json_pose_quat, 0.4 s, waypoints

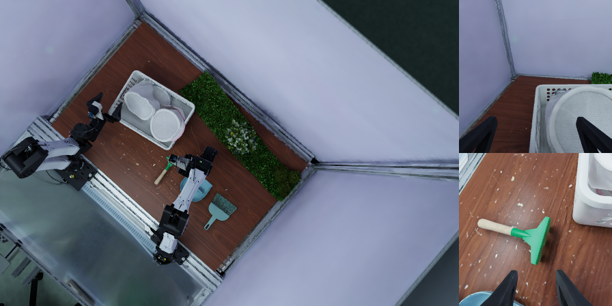R 331 -87 61, -37 57 -73, 92 35 -19, 46. L 350 328 152, 97 24 -4, 24 -97 -6, 93. Camera 482 -261 1391, 3 3 -100, 66 -75 0
{"right": {"position": [0.331, -0.087, 0.061], "rotation": [0.343, -0.557, -0.745, -0.129], "gripper": 0.046}, "left": {"position": [0.350, 0.328, 0.152], "rotation": [0.103, -0.719, -0.065, -0.685], "gripper": 0.093}}

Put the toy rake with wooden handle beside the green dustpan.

{"right": {"position": [0.342, -0.105, 0.124], "rotation": [0.327, -0.624, -0.691, -0.161], "gripper": 0.047}}
